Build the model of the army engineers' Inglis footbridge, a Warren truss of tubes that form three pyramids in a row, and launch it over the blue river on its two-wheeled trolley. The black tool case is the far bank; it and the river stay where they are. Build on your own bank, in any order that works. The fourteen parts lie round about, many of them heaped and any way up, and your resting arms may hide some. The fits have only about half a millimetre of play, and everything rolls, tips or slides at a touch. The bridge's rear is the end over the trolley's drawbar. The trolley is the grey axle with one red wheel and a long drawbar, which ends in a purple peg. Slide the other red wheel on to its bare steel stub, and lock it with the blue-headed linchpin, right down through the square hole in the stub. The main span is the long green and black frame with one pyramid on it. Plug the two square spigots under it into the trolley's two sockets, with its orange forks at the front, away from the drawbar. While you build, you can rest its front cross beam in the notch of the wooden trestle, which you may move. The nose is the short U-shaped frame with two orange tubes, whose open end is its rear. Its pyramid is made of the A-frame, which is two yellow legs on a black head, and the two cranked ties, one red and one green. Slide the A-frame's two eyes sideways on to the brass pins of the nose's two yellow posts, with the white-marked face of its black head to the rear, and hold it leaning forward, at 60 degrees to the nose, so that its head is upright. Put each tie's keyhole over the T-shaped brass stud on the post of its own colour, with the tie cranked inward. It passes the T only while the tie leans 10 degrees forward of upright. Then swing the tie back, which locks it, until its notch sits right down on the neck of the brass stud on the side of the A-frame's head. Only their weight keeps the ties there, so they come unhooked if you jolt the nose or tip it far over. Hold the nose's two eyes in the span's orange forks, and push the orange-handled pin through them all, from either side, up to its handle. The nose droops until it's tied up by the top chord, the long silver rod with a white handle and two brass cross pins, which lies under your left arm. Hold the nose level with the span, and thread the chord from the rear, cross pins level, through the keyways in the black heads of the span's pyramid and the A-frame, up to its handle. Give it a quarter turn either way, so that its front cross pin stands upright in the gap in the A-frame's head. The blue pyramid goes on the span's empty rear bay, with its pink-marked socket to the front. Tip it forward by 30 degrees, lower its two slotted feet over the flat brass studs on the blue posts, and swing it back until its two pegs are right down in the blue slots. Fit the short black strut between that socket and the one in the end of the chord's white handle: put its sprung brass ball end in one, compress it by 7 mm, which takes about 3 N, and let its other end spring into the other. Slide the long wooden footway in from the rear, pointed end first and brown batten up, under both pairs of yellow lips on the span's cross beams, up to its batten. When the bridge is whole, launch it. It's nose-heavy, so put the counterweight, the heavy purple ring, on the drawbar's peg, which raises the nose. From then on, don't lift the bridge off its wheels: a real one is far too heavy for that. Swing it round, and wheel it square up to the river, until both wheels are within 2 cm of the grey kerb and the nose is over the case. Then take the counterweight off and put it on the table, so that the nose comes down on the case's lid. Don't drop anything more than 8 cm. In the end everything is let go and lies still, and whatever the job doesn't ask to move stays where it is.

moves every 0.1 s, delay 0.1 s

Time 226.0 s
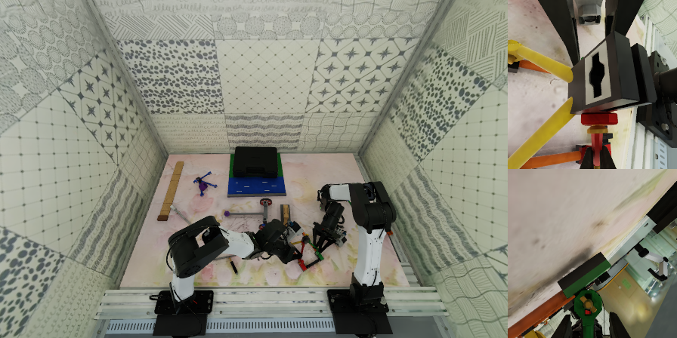C550 R559709317455551427537437432029 L543707311584553489531435431006

hold
hold
hold
hold
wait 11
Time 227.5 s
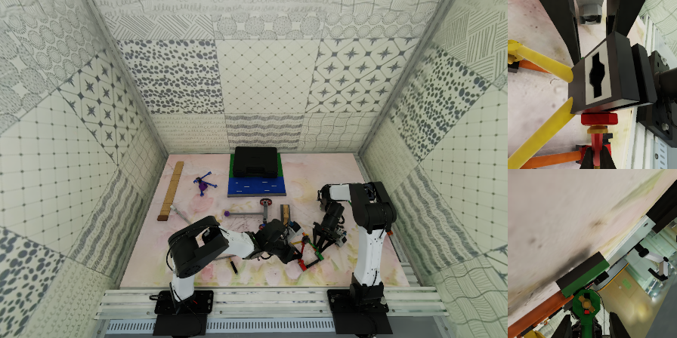C550 R559709317455552427537437432029 L543707311584553489532435431006

L500501500500500500524
L500500500500500500524
L500500500500500499518
L502498501
